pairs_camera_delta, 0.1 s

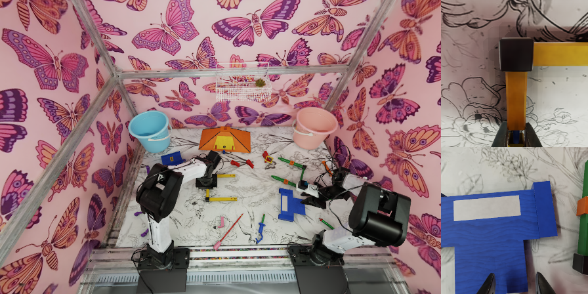R 388 242 853, -51 40 76, 29 -76 59, 34. L -65 203 936, 1 52 86, 100 -1 0, 14. Camera 872, -2 -63 -78

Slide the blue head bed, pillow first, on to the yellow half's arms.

R: position x=-4 y=+18 z=-11 rotation rx=-0.9 ry=-4.8 rz=+0.0 grip=+1 | L: position x=+2 y=+0 z=+1 rotation rx=+0.3 ry=+0.4 rz=-0.9 grip=-14
